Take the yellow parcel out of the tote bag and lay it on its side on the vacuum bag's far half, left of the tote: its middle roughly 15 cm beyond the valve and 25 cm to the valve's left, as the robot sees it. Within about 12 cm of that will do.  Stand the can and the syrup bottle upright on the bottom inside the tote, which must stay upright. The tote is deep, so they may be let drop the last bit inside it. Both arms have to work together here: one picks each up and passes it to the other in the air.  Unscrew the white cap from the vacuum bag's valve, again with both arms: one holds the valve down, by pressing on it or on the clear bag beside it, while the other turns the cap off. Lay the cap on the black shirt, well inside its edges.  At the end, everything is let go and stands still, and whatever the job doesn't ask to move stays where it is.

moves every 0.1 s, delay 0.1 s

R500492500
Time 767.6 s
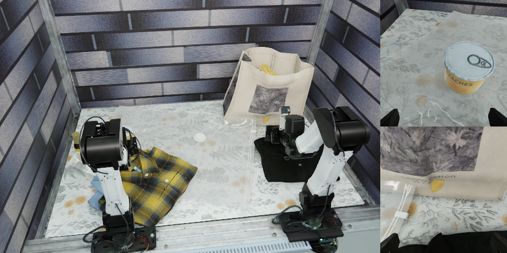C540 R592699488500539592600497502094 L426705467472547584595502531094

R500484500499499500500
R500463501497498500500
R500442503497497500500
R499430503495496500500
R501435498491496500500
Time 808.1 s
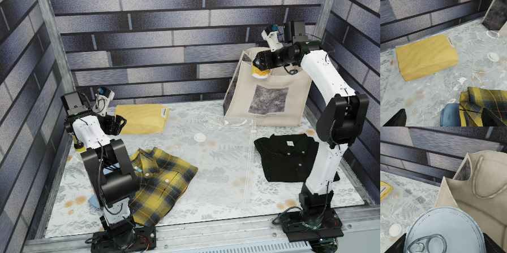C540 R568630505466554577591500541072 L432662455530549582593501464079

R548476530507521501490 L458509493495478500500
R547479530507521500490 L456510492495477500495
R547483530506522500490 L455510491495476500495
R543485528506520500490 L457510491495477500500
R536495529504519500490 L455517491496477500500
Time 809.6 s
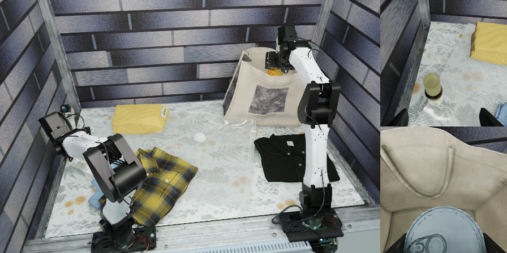C540 R591652536508566575600499491072 L397675447482553583598499522075

R511511518502511499490 L484514495497493499500
R512512516502512500490 L487511496497494499500
R512512520503513500490 L488511496497494500500
R513519519501513500490 L489511496497495499500
R513524516499514500490 L489511496496495499500
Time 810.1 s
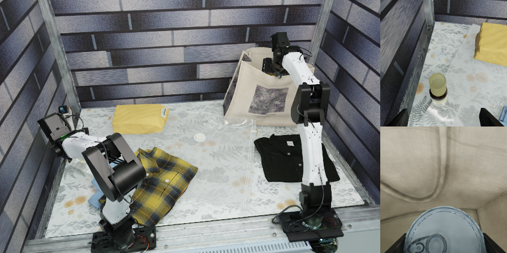C540 R593665542515570570598499481072 L396676446480553582597500524075

R513520511499513500490 L490511495496495499500
R512516506500512499490 L490511495496495499500
R512510503501511499490 L490511495496495499500
R511505503502510499490 L490511495496495499500
R510506504502509499490 L490511495496495499500
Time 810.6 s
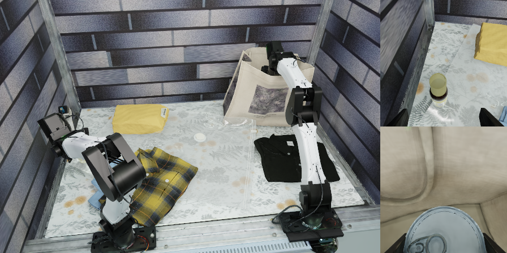C540 R595677545520575563596499471072 L395676446479553582597500525075

R509510504501508498490 L491509496497496499500
R509505503502507498490 L494506497498497499500
R509501503503506497490 L497503499
R509499503503506497490 L499502499
R508498504503506497490
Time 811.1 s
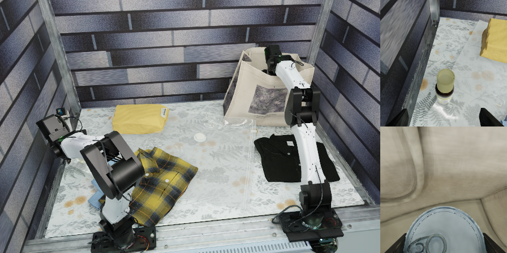C540 R595683545522577559594499466072 L393678445477555580596500528075

R508496505504506497490
R508499505504506497490
R508496504504505497490
R508494504504504497490
R508491504504504497490
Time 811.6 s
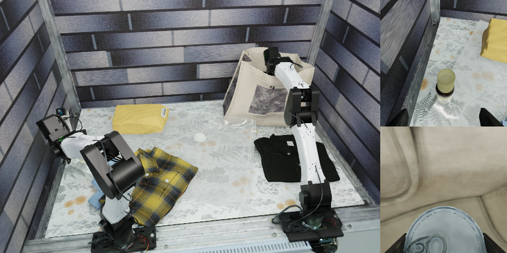C540 R596686545523578558593499464072 L393678445477555580596500528075

R508490505505504497490
R508490505505504497490
R508490505505504497490
R508490505505504497490
R508490505505503497490
R508490505505503497490
R508490505505503497490
R508488505505503497490
R508487505505503497490
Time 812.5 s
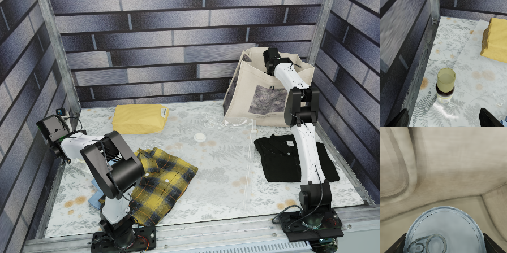C540 R596687544524578557593499464072 L393679445477556580596499529075

R508487505505503497490
R508487505505503497490
R508487505505503497490
R508487505505503497490
R507487505505503497490
R506488504505503498490
R504490503504502498490
R503491502503501499490
R503492501
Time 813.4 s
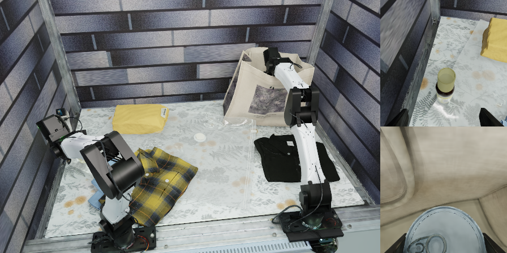C540 R597685546526576559592498462072 L393679445477556580596499529075

R502493500
R502493500
R502493500
R502493500
R502493500501501499514
R502493500501501499513
R502493500501501500512
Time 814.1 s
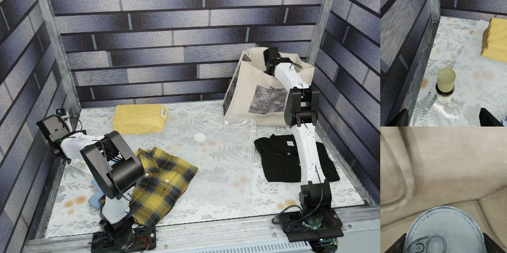C540 R597684546527575560592498461078 L393679445477556580596499529075

R500500498
R500506495
R500507495497500500500
R500501495498500500500 L499509504503500501500
R499495495500499499500 L499518508506500502500
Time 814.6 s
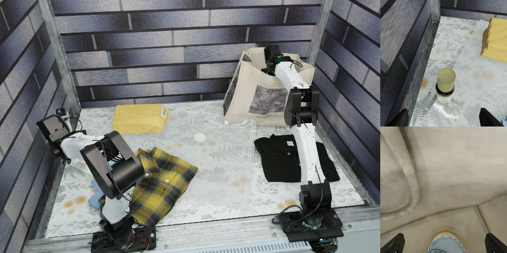C540 R598681548528573563592499460084 L393679445476555580596499529075

R498486495501498498500 L498529513511500503500
R497477495502496498500 L496529519516500506500
R496472496503495498500 L494519522518501508500
R495466496504493497500 L492511526521501510500
R493462496504491497500 L491504530524502512500
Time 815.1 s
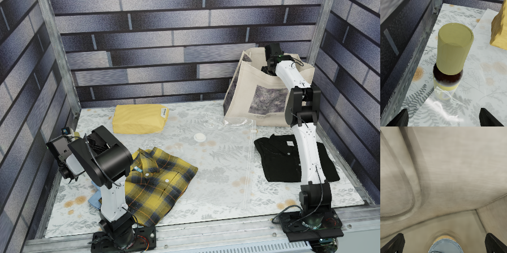C540 R598677548529570566592499461084 L393699446475552582595496532075

R493465496504491498500 L493499528523502512500
R490461495504488498500 L494494527520502511500
R488458494504486498500 L493485528519502512500
R484454490504483498500 L493483526516502511500
R482451486504482499500 L494487522513502509500
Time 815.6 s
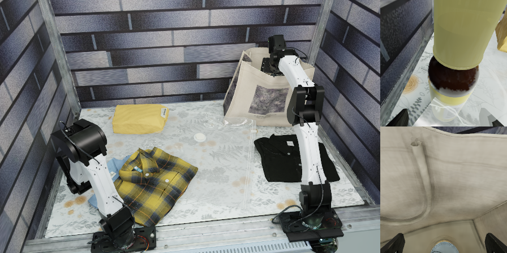C540 R597664548525563573595498469084 L391710453473537589595496531075

R482455483504482499500 L493486519511501508500
R481459477502481499500 L494484516509501506500
R481467473500481499500 L497486512506501505500
R481474472499481499500 L498487510505501504500
R482480468498481500500 L499490509504501503500
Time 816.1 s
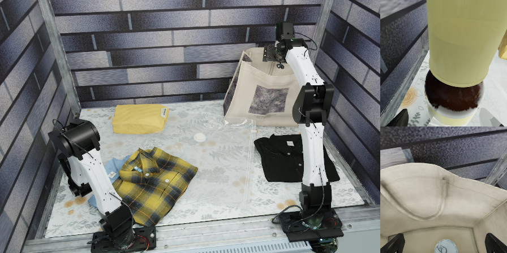C540 R593644542513555582599499485084 L390709456472529591595498530075

R483482464497481500500 L499492508503500502500
R483483463497481500500 L499494507502500502500
R485481463498481500500 L499494507
R488486465497482500500 L499494507
R491493469496483500500 L500494507
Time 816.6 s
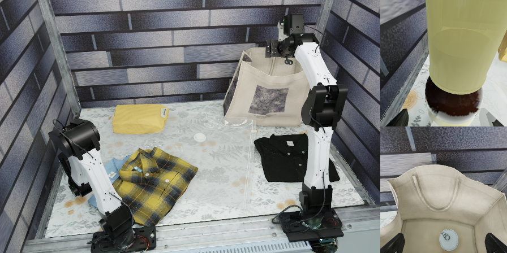C540 R588631530499552585600498503084 L389708457471528592595499530075

R492500473494485500500 L500494507
R492506477493487501500 L500494507
R492509480492488501500 L500494507
R493510482493489501500 L499494507
R494509483493490500500 L499495505
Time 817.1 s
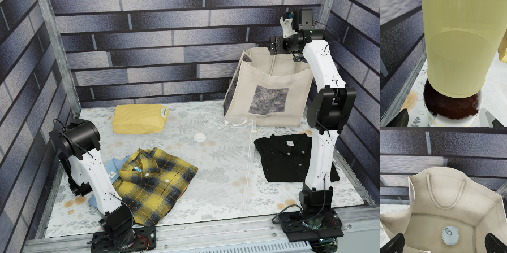C540 R587625523489551585599498514084 L390708457471527592595499530075

R494506483494491500500 L499496504
R494505483494492501500 L499496504
R495503483495492501500 L499496504
R496501484496492501500 L499496504
R496501486496493501500 L499496504
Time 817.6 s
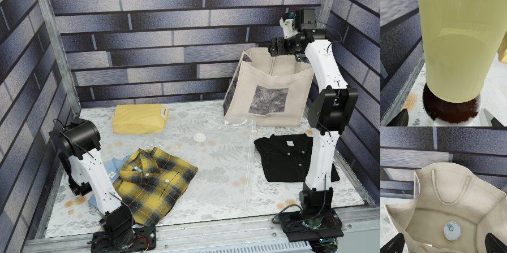C540 R586625520485553584598498519084 L390708458471527592595499530075

R496502488496494501500 L499496504
R496504490496495501500 L500497503
R496505491496495501500 L500498502
R496506491496495501500
R496505491496495501500
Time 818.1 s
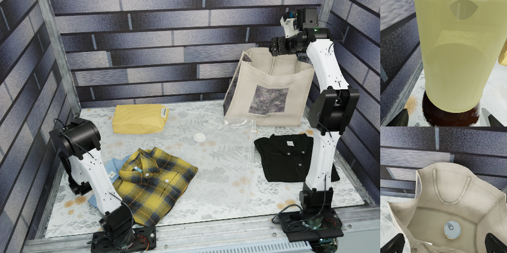C540 R586624519484553583598498521084 L389707459471526592595500530075

R496505491496496501500
R497505491496496501500
R497505492496496501500
R497505492496496501500
R497505492496496501500
R497505492497496501500
R497506492496496501500
R497505493497496501500
R497505493497497501500
R498505494497497501500
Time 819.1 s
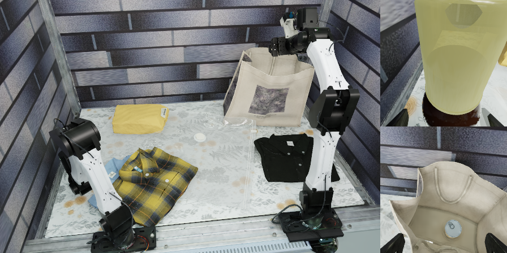C540 R586624518483553583598498522084 L389707459471526592595500530075

R498505494497497501500
R498505494497497501500
R498505494497497501500
R498505494497497501500
R498505494497497501500
R498504495498498501500
R498503496
R499503498
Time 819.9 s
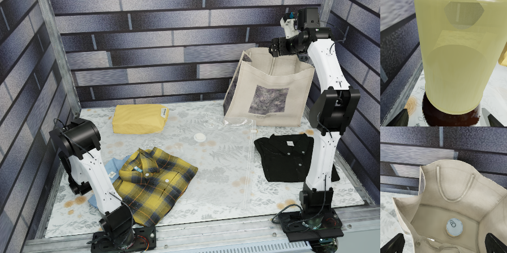C540 R586624517481554582597499524084 L389707459471526592595500530075

R499505500
R500506501
R500507501
R500506501 L500500500500501500460
R500506501 L501500500500501500460
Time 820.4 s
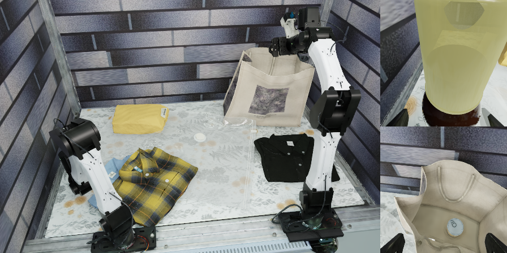C540 R585624517480554582597499524084 L389707459471526592595500530065

R500506501 L501500500500500500460
R500506501 L501501499500500500462
R500506501 L500501499500500500463
R500505501 L500501499500500500463
R495506496499497499500 L501492499
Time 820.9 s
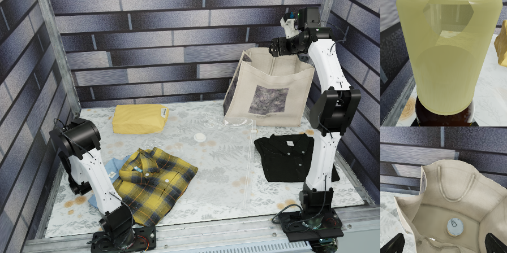C540 R585624517480554582597499524084 L389707459471526592595500530038

R489506491499494499500 L501483499500502500490
R480506482500489498493 L504469499500504500490
R472502477502485498493 L507455500500506501490
R471499477503484498500 L509450502502508503490
R466497477504482498500 L517453502501511503490
